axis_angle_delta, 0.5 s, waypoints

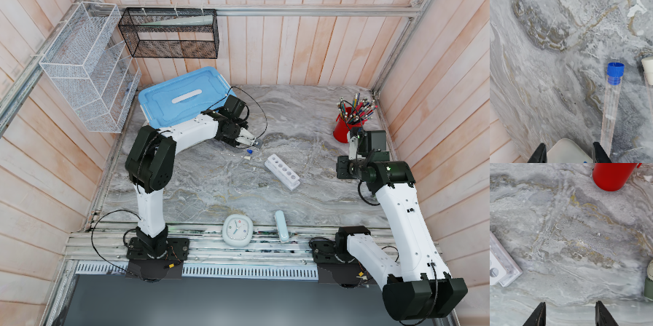R 225 -295 183, 57 0 -82, 0 -100 -1, 39. L 416 40 86, 46 -28 -84, -72 43 -54, 35. Camera -193 0 880, 52 3 -86, 2 -100 -1

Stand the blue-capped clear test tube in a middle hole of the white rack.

right position: 0.1 0.0 0.4; rotation: -0.43 -0.90 0.10 0.6; gripper: 3.9
left position: -0.6 0.3 -2.0; rotation: 0.37 0.91 0.19 3.0; gripper: 3.6
